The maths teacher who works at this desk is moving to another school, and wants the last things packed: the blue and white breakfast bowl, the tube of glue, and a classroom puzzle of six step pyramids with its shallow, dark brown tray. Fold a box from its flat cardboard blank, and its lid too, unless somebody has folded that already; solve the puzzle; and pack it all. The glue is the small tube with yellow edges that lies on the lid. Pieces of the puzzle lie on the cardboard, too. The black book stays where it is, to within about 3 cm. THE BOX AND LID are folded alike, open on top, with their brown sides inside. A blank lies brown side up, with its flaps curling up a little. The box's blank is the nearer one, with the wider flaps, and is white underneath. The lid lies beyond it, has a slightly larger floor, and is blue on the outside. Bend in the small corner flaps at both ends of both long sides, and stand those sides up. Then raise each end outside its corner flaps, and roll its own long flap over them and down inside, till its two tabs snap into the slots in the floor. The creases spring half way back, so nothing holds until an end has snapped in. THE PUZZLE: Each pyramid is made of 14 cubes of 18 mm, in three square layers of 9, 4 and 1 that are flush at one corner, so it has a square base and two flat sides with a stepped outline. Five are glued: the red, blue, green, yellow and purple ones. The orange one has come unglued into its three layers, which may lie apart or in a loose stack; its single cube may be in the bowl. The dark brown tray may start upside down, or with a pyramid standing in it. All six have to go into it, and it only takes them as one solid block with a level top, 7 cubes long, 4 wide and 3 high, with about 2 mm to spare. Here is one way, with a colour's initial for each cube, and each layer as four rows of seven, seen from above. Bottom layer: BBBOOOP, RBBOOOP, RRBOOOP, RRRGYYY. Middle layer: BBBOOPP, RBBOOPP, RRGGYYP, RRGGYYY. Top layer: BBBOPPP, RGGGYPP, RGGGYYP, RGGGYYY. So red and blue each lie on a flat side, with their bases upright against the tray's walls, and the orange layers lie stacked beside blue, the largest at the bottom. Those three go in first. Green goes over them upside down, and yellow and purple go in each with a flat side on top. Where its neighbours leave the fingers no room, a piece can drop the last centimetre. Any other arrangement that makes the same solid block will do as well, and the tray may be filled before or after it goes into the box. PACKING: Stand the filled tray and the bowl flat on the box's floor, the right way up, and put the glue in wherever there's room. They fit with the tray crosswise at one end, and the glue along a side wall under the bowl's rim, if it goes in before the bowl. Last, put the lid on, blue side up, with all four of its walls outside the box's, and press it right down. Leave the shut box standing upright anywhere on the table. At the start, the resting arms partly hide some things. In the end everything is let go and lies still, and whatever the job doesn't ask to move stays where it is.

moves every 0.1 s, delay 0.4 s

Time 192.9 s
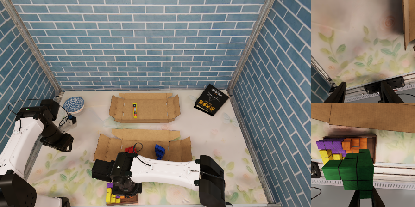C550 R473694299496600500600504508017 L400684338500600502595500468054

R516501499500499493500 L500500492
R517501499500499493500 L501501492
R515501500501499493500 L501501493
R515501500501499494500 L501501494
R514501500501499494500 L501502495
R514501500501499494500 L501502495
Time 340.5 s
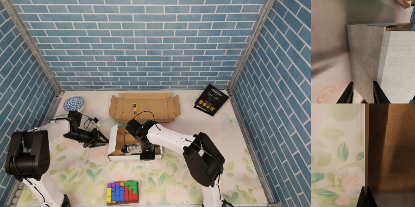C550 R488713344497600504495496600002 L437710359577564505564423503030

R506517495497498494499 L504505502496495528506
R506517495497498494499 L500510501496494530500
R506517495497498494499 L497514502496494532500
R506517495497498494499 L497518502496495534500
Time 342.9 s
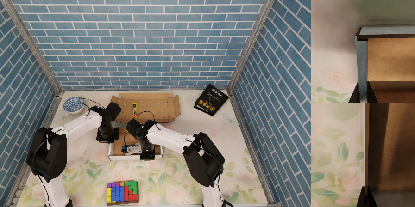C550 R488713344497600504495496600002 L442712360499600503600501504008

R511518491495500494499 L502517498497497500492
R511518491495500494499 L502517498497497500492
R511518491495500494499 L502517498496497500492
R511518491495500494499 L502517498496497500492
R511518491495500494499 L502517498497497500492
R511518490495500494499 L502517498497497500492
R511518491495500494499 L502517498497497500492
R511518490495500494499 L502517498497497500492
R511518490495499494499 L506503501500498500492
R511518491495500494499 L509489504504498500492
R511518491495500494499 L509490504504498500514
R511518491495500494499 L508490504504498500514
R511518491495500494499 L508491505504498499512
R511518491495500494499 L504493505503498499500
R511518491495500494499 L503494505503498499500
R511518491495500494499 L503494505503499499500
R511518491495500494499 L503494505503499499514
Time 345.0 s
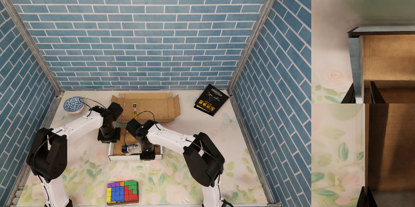C550 R488713344497600504495496600002 L443711360498600504600502504028

R511518491495500494499 L502497504
R504508497499499497499 L502479503
R497498503503499500499 L501462502
R494494505504499501499 L498447502
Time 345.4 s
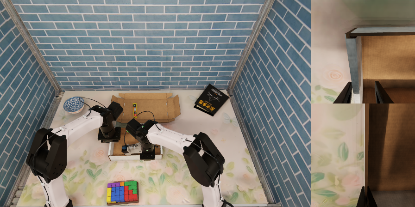C550 R488713344497600504495496600002 L444711361499600504600501504035

R492489508505499503499 L494442497501500500500
R492489508505499503517 L475457481497504501500
R492489507505499503517 L457475468493507503500
R492489507505499503531 L439486457492512503500
R492489507505499503519 L432491455493516502500
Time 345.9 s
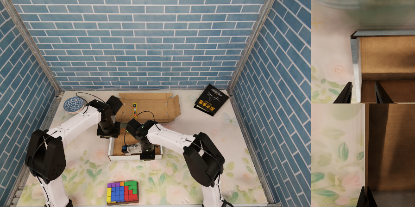C550 R488713344497600504495496600002 L445697363501600508600499504035

R495472505504499502510 L433490456495520501500
R498455502503499501500 L435489459497523500500
R498441500503500501500 L436490460497524500500
R500437496 L436491459496526500500
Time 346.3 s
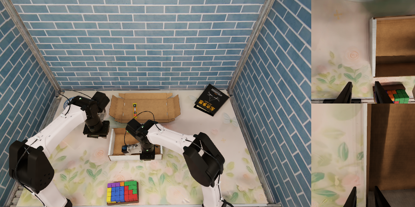C550 R488713344497600504495496600035 L429689352500600504600500498035

R493449479501500499512 L459496472496521500500
R486464465500500498512 L482500484496517500500
R476483446498500497521 L499504494496512500500
R468494438497501497516 L501505498497507500500
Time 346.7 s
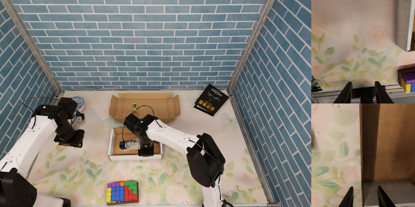C550 R486700345496600506495494600035 L406684339500600504599501483035

R463496436497502498524 L501505499497504500500
R459496437497503499516 L501505499498503500500
R460503441497504499522 L501505499498502500500
R463508443496505499515 L501505499
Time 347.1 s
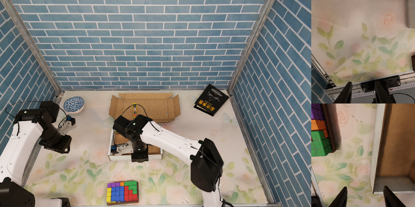C550 R479693329498600504489496599061 L401683335500600502596501472035

R475525462497506499508 L500505500
R485540479497506499500 L500505500
R492534495499506500500 L500504500
R492522502500505501500 L500504500
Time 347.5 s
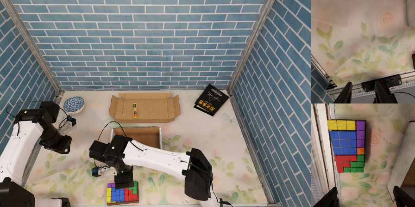C550 R467692308500600502485498599090 L401683335500600502595501470035

R490506505501503504500 L500505502
R494499507501502503500 L500505504
R496499506 L500505504
R497499505 L500505504
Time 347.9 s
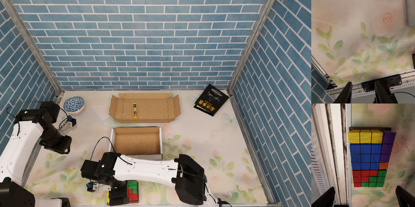C550 R465701302504600500488501599090 L401683335500600502595501470035

R497499504 L500505504
R496499504 L500505504
R497499504 L500504503
R496499504 L499503503
R496499504 L499501502
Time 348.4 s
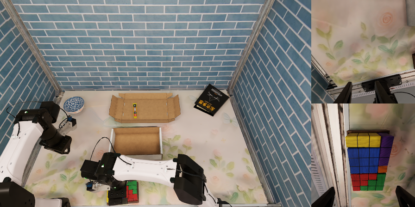C550 R464701302503600500489501599090 L401683335500600501595501470035

R496499504
R496499504
R496499504
R496499504
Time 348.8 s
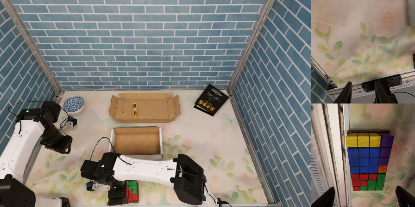C550 R464701302503600500489501599090 L401684335500600500595500469035

R496499503
R496499502
R497500501
R498501501
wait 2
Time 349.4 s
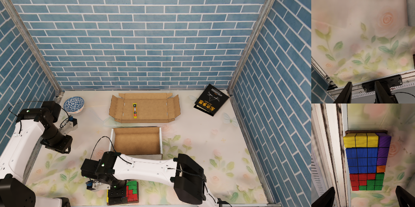C550 R464701303502600500489500599090 L401684336500600500595500469035

hold
R499517499
R497532498499500500500
R498543499
R499545500
R497539500
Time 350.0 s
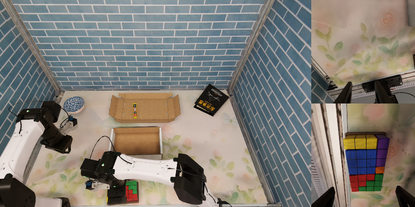C550 R463701303500600500489500599090 L401684336500600501595500469035

R497534500
R498529499
R500528498
R501520498
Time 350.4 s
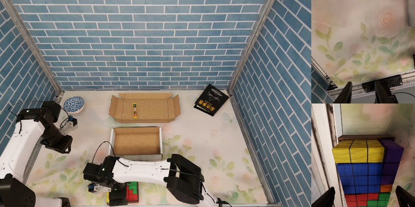C550 R463713303502600500490500599090 L401684336500600501595500469035

R501514498
R502507499
R504505500499500499500
R506505500
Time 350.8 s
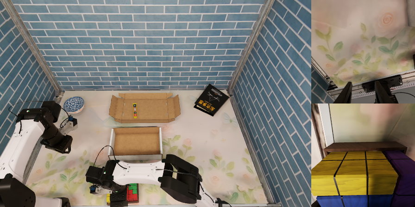C550 R462720303501600500490500599090 L401684336500600501595500469035

R506505499
R506505498
R506505497
R506505497
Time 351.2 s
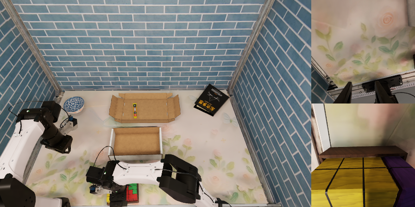C550 R461721304499600501491499600090 L401684336500600501595500469035

R505504497
R504503497
R502501498
R501501498
hold
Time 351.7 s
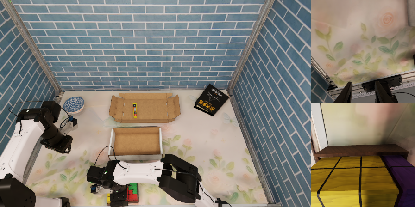C550 R462722304500600500491500600090 L401684336500600501595500469035

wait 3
R501500499499500500491
R501500499500500500491
R501500499500500500482
R501500500501500500482
R501500501501500500482
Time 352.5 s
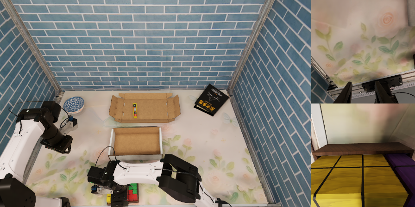C550 R463722304501600500491500600087 L401684336500600500595500469036

R500500501501500500491
R501500502501500500491
R501500502501500500491
R501500501
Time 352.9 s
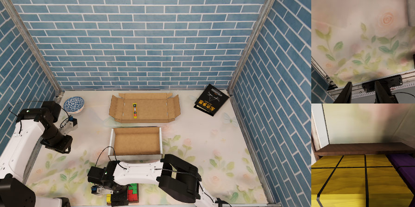C550 R463722303501600499491501600081 L401684336500600500595500469036

R500499501
hold
R498475502501501501490
R496450502501502502490
R496431503501502503490
R495419504501502504490
R510428522501517503490
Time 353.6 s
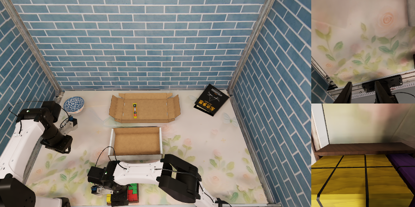C550 R463722303501600499491501600081 L401684336500600500595500469036

R526437540500532501490
R539454560500549501490
R542463571501558501490
R538471571502562501490
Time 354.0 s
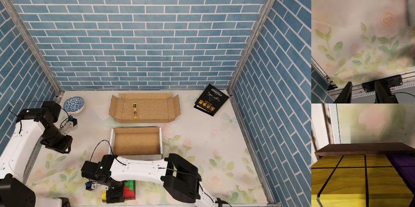C550 R459707305499600499493501600081 L401684336500600500595500469036

R534475568502563501490
R531475568503563502490
R530480569502564501490
R531487567501563500490
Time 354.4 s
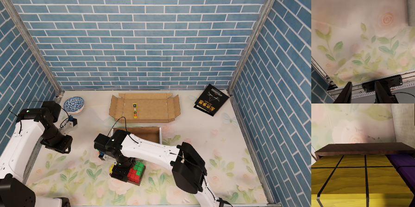C550 R472701327502600497545502589081 L401684336500600500595500469036

R531490565500562500490
R523505543501546500490
R514519524501531500490
R505516507501517500490
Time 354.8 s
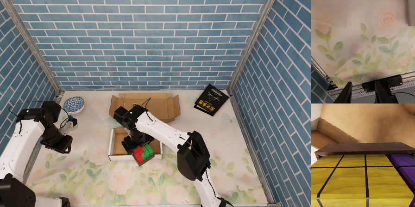C550 R482697351500600498590501543081 L401684336500600500595500469036

R496506502502508501490
R492491503505503502490
R493486499505499502490
R494486498504499501490
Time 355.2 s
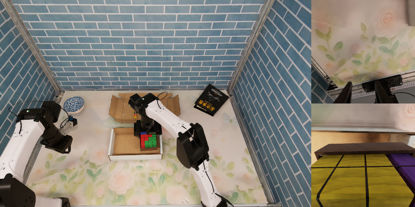C550 R490704362502600495600498505081 L401684336500600500595500469036

R496486499503499501490
R498486500503499501490
R499486501503500501490
R499486501504500501490
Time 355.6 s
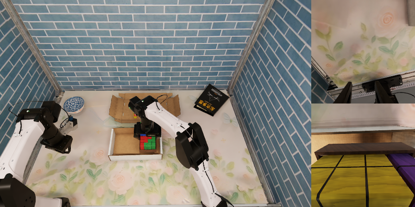C550 R489704362501600496600499503081 L401684336500600500595500469036

R499486501504500501490
R499486501504500501490
R499486501503500501490
R499486501503500501490
R498486501503500501490
R498486500503500501490
R498486501503500501490
R498486501503500501490
R498486501503500501490
R498486501503500501490
R498486501503500501490
R498487501503500501490
R500490501503500501490
R501492501
R502493501
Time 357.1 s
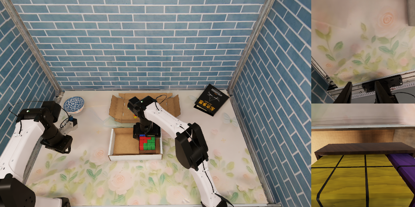C550 R488704362501600496600499504081 L401684336500600500595500469036

R502493501
R501493501
R501494501
R501494501
R502494501
R500501500
R497508499
R497514499
R497517500
R499519502
R499521504
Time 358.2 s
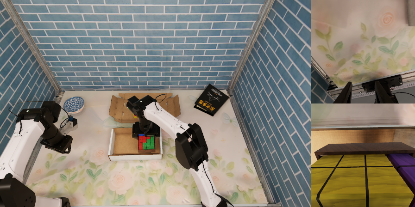C550 R487703362500600497600500504081 L401684336500600500595500469036

R500529504
R500537504500501499490
R500543505
R500548508
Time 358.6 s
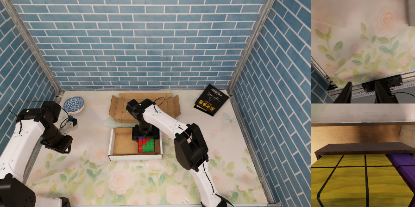C550 R487706360500600498600500504081 L401684336500600500595500469036

R499549512503500498490
R498548518505499499490
R497548518505499499490
R498551517504499499490
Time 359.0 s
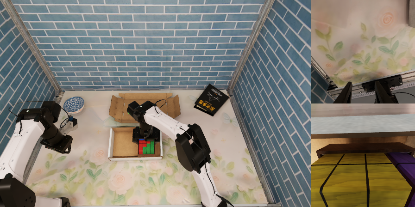C550 R488709356500600493600501503081 L401684336500600500595500469036

R497550516504499499490
R498547514
R499541513
R500536512502499499490
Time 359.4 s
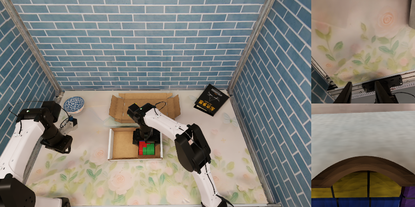C550 R488710357500600496600500503081 L401684336500600500595500469036

R500535511
R500535511
R500534510
R500534510
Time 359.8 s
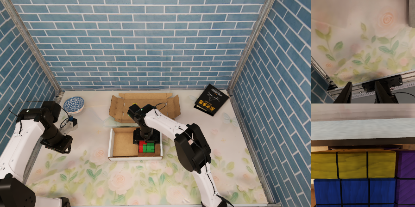C550 R488712359499600498600501503081 L401684336500600500595500469036

R499534510
R499534509
R499534509
R500534510
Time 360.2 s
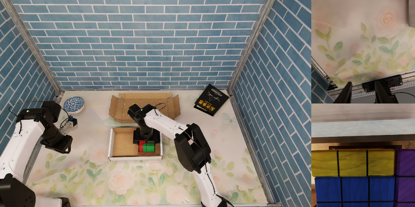C550 R488712359499600499600501503081 L401684336500600500595500469036

R498524507
R495514505500499501490
R495508503
R495502502
R494496500
R494491498
R497490496500499500490
R499488497501500499490
R501491500506500499490
R501493504512500499490
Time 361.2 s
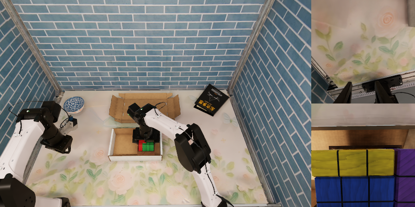C550 R486710360498600500600502503081 L401684336500600500595500469036

R500492507515500499490
R499491510516500500490
R497491517514500501490
R496492521513501501490
